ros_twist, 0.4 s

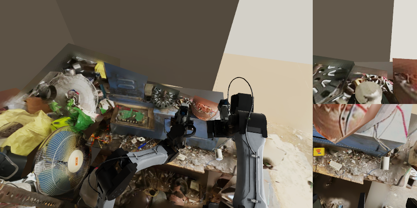R 275 -278 320, 48 0 -88, -3 -100 -2, 92. L 416 -147 310, 96 -23 14, -23 -97 -1, 25. Camera -102 -25 902, 68 1 -73, -2 -100 -3

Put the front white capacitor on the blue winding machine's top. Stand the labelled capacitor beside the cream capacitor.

right_twist: {linear: {x: 0.000, y: 0.000, z: 0.000}, angular: {x: 0.00, y: 0.00, z: 0.00}}
right_gripper: {position: 0.092}
left_twist: {linear: {x: -0.006, y: 0.001, z: -0.003}, angular: {x: 0.00, y: 0.00, z: 0.02}}
left_gripper: {position: 0.046}
